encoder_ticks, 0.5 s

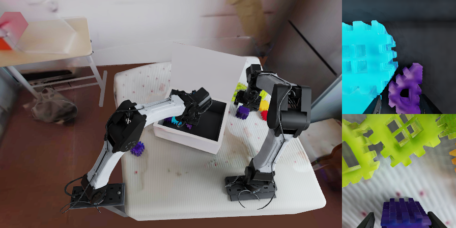R joints -8 107 72 -49 2 18, 354 -366 37, 10 -5 -99, -44 -90 0, 64. L joints -56 130 104 -49 -11 -32, 307 -88 39, 31 -11 -94, -39 -92 -2, 48. Camera -172 22 865, 53 -3 -85, -7 -100 -1
1953,3262,2865,1492,2071,2252,64,1406,3525,3233,1493,1920,1686,48

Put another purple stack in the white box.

1953,3278,2851,1506,2071,2245,40,1409,3511,3479,1203,1921,1663,47
